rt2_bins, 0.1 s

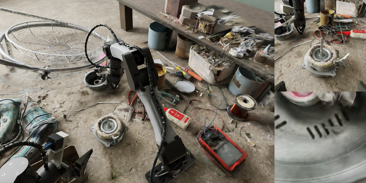R 502 -277 17, 9 6 -99, 62 -78 1, 44. L 193 22 171, 45 -85 -27, -88 -47 -1, 93. Camera -117 3 702, 55 -38 -74, -57 -82 0

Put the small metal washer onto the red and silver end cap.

0 128 128 128 128 128 128 134 128 128 128 128 128 128 0
